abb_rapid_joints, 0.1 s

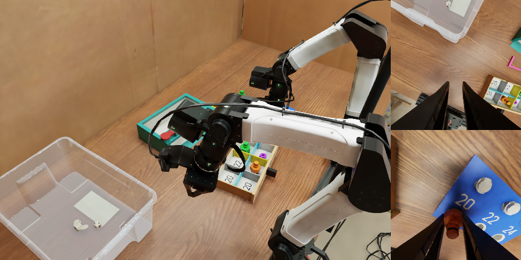R joints 11 97 53 -46 0 -23, 269 -202 35, 0 -1 -100, 55 -83 1, 30. L joints 10 69 63 -68 -4 -17, 238 305 193, 26 12 -96, 46 -89 1, 25. Camera -44 666 779, 46 -60 -66, -79 -61 0
T_ROB_R: MoveAbsJ [10.7,97.1,52.9,-45.7,0.4,-22.8], vmax, fine, tool0;
T_ROB_R: g_MoveTo 29.6;
T_ROB_L: MoveAbsJ [10.0,68.8,63.4,-68.2,-4.5,-16.9], vmax, fine, tool0;
T_ROB_L: g_MoveTo 24.5;

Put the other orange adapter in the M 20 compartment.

T_ROB_R: MoveAbsJ [10.5,97.7,54.2,-46.8,0.2,-51.3], vmax, fine, tool0;
T_ROB_R: g_MoveTo 0.0;
T_ROB_L: g_MoveTo 24.2;
